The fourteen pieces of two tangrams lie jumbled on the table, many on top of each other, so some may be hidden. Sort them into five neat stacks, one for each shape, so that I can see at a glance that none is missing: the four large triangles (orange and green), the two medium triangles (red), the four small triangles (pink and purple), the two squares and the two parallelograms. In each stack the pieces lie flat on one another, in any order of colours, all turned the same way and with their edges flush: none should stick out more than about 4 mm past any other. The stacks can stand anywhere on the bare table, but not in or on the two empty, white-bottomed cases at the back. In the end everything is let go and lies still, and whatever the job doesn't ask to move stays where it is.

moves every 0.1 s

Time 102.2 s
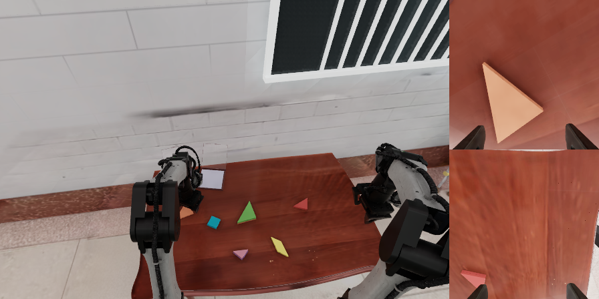C545 R608673347500600499505499400066 L459697369500600499592500461070

L496500501
L497500501
L498500501
hold
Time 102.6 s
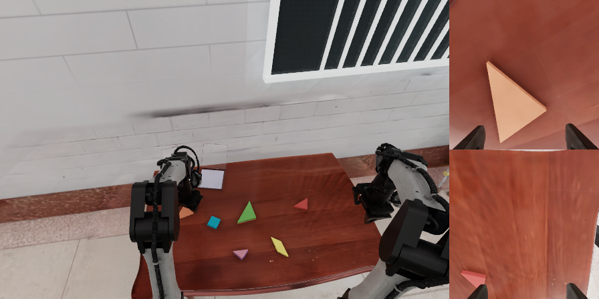C545 R608673347500600499505499400066 L458697369500600499592500461070

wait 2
L498504501
L497508501
L496512501
L497515499
L499515497
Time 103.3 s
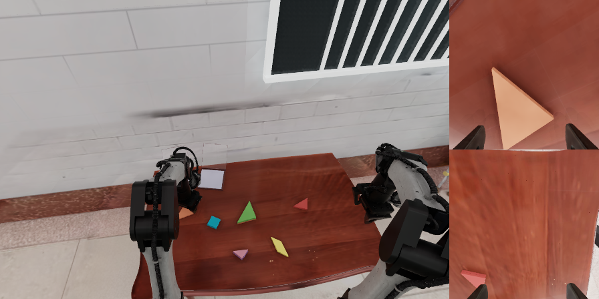C545 R608673347500600499505499400066 L457699370500600500592500462070

L500513497
L500510498
L500508498
L500506497
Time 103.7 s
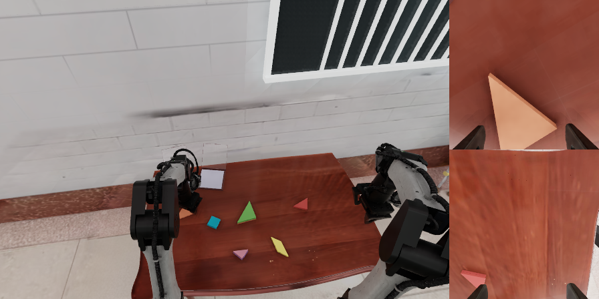C545 R608673347500600499505499400066 L457702370500600501592500461070

L500505496
L500504496
L500504495
L500504496
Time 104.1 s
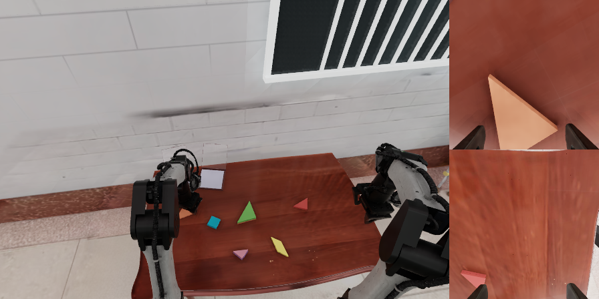C545 R608673347500600499505499400066 L457702370500600501592500461070

L501504496
L500502498
hold
hold
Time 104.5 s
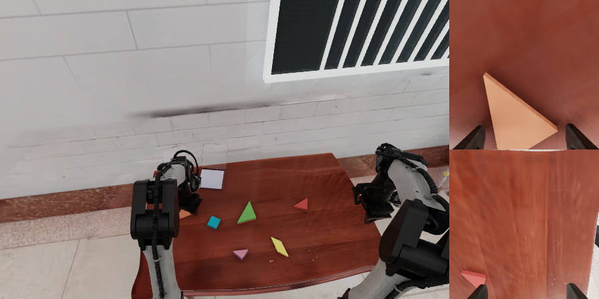C545 R608673347500600499505499400066 L457703369500600500592500461070

hold
L500500499500499500478
L500500500500499500478
L500500500500499500488
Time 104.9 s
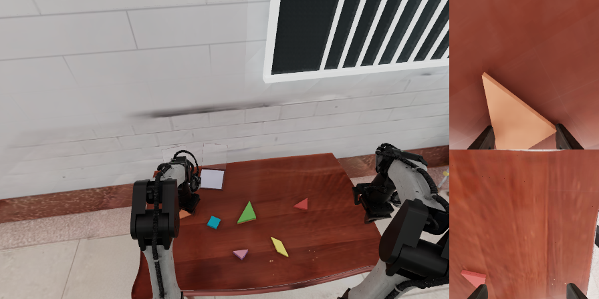C545 R608673347500600499505499400066 L457703369500600500592500461053

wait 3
L500482500500500500506
L500465500
L506457500
L511453499501499500500
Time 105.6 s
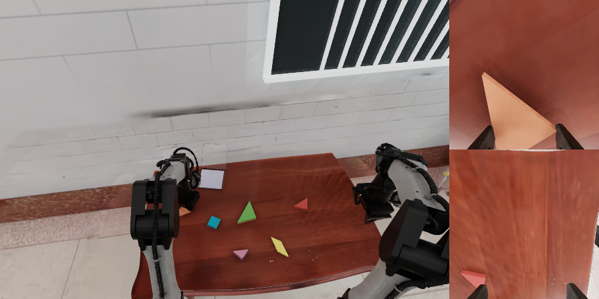C545 R608673347500600499505499400066 L457699370500600499592500462053

L536461494
L560467491
L585473491501502500500
L595476491501503500500
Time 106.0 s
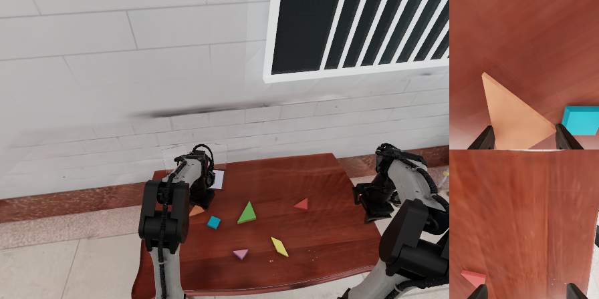C545 R608673347500600499505499400066 L475695368500600498591500458053

L594478492502501500500
L592483493502499500500
L583493492500500500500
L575504489497502501500
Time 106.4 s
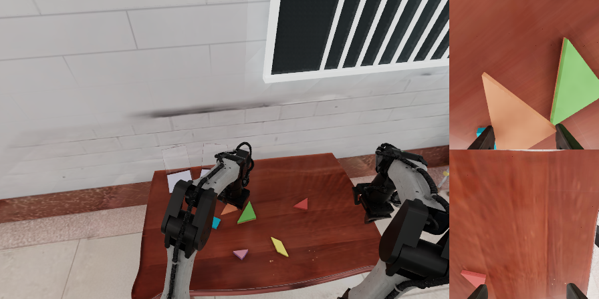C545 R608673347500600499505499400066 L506692366501600503588500452053

L552505489496502502500
L536501492497502502500
L517496493
L508493495
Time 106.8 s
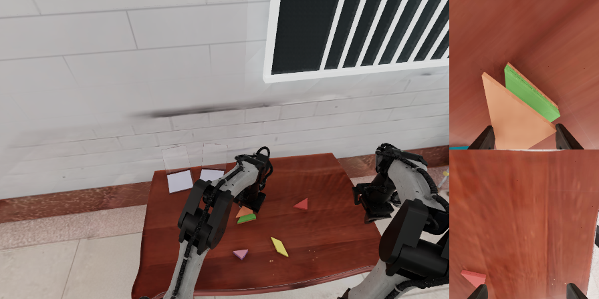C545 R608673347500600499505499400066 L517695365501600501587500450053

L503493494
L503493494
L503493495
L504493495
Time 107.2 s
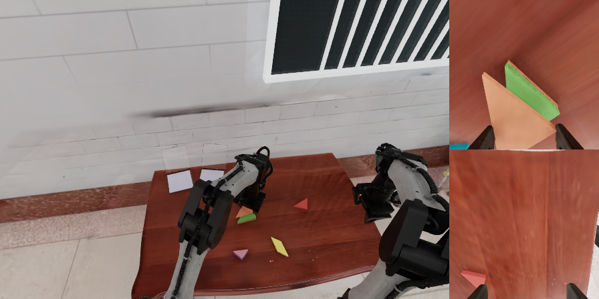C545 R608673347500600499505499400066 L517694365500600501587500451053

L504494495
L502497496
L500500497
hold
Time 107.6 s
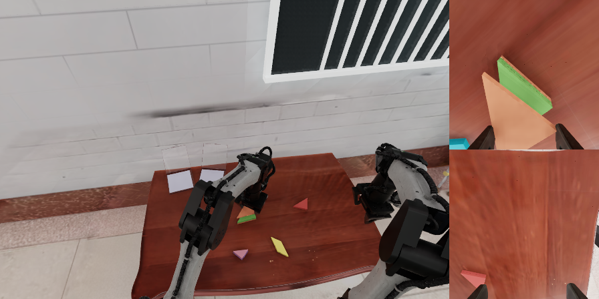C545 R608673347500600499505499400066 L518693363500600500587500450053

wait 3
L501504500
L501508499501501500500
L502513498
L502517498
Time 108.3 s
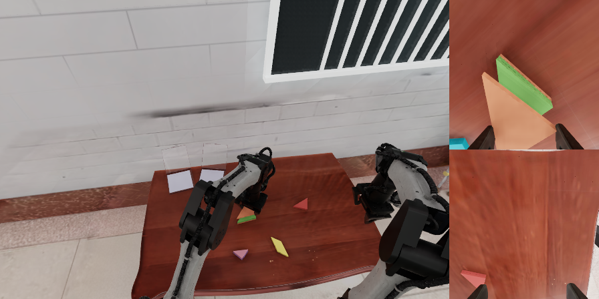C545 R608673347500600499505499400066 L517694363499600499587500450053

L503517499
L504516502
L504514504
L503512503
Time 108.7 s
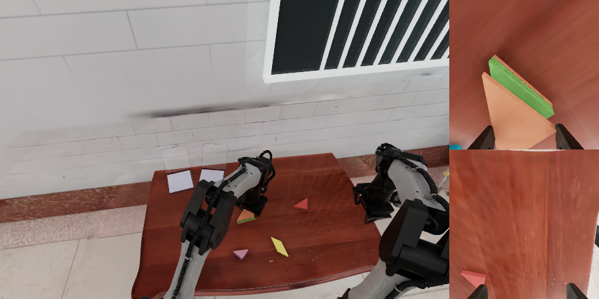C545 R608673347500600499505499400066 L518697362499600498586500450053

L503510503
L502508502
L502508502
L502508502
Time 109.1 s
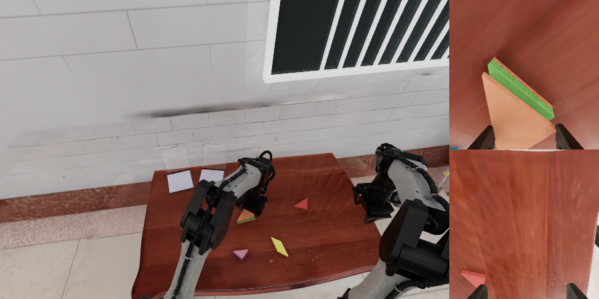C545 R608673347500600499505499400066 L518697362499600499586500450053

L502507502
L502505502
L502503502
L502502501
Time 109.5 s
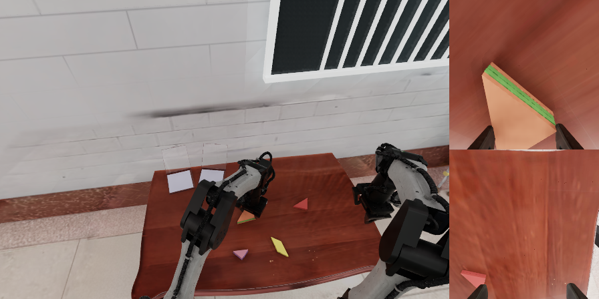C545 R608673347500600499505499400066 L518699363500600500586500449053

hold
hold
hold
hold
hold
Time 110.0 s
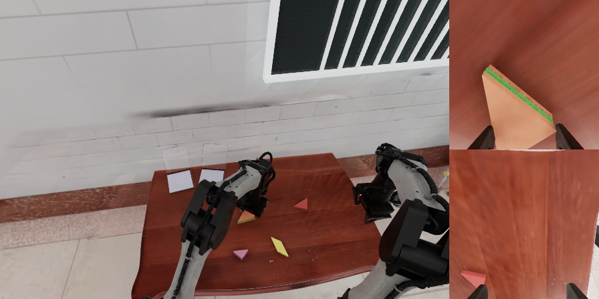C545 R608673347500600499505499400066 L518699363500600500586500449053

L499499499499500500514
L499499499500500500514
L499499500500500500509
hold
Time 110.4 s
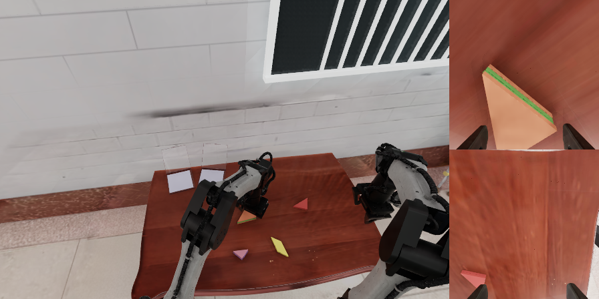C545 R608673347500600499505499400066 L518699363500600500586500449065

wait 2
L499483500
L499466500
L494453499500499500500
L490443499500498500500
L465444494499493500515
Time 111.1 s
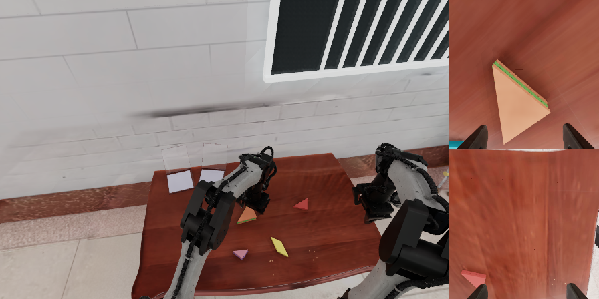C545 R608673347500600499505499400066 L519692364500600500586500449069

L444444491499488500515
L422450491500481500509
L410461489499478500500
L410475486498476500500
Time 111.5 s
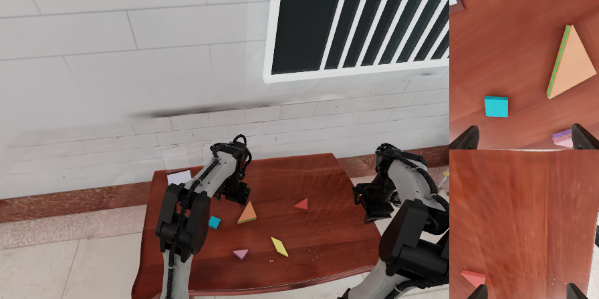C545 R608673347500600499505499400066 L496680364500600501595500468081

L413482485498476500500
L416486486499475500500
L418486487500474500500
L418487488501474500500
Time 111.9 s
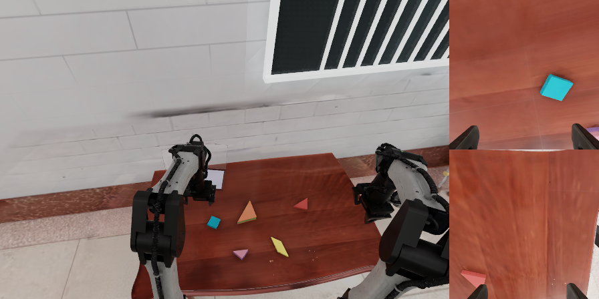C545 R608673347500600499505499400066 L468679362500600498600500497081

L419488489501473500500
L425488489501476500500
L433488490501478500500
L452488492501485500500
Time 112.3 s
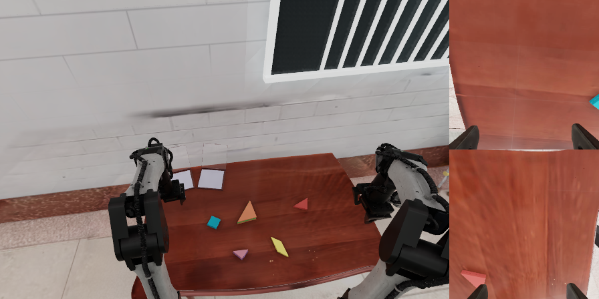C545 R608673347500600499505499400066 L443679361500600498597500525081

L467488495501489500500
L484489497501495500500
L493492497
L497493497
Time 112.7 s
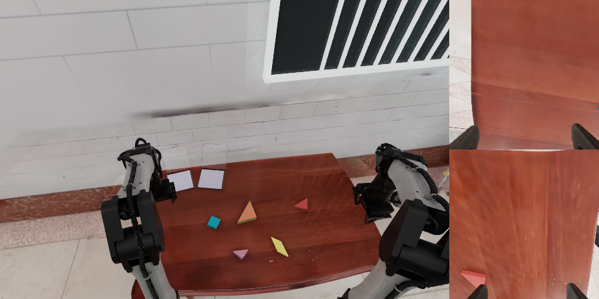C545 R608673347500600499505499400066 L438678361500600500595500530081

L497493497
L497493497
L497493497
L497493497
L498495498
L499497498
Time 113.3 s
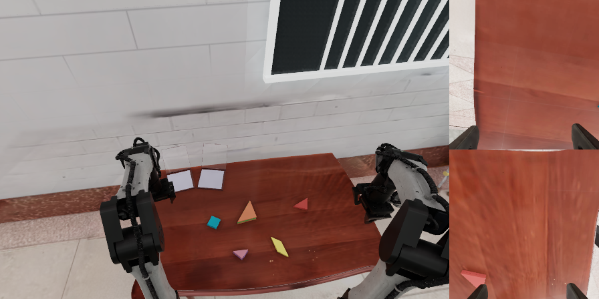C545 R608673347500600499505499400066 L437677360500600499595500531081

L500498499
L500498500
L500498501
hold
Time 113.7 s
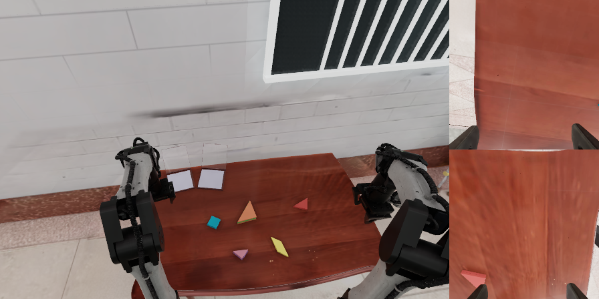C545 R608673347500600499505499400066 L437676360500600499595500531081

hold
hold
hold
hold
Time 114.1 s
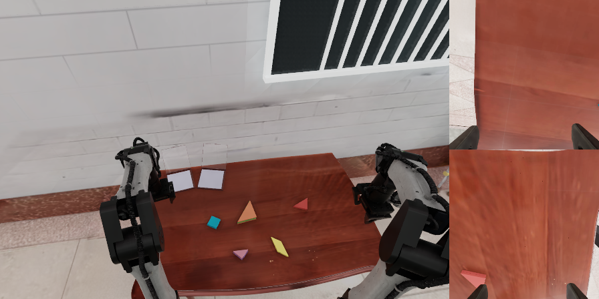C545 R608673347500600499505499400066 L437676360500600499595500531081

hold
hold
hold
hold
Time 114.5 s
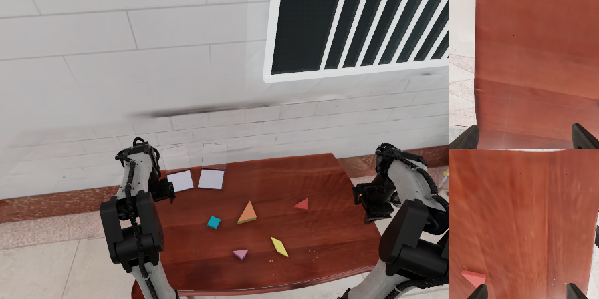C545 R608673347500600499505499400066 L437676360500600499595500531081

hold
hold
hold
hold
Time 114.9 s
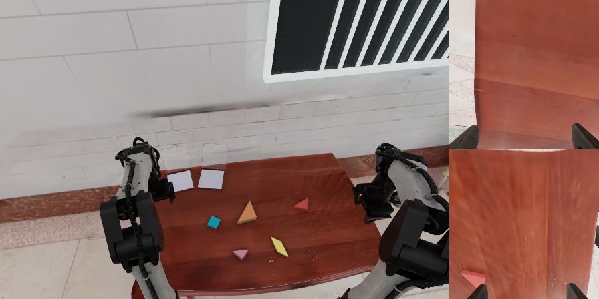C545 R608673347500600499505499400066 L437676360500600499595500531081

done
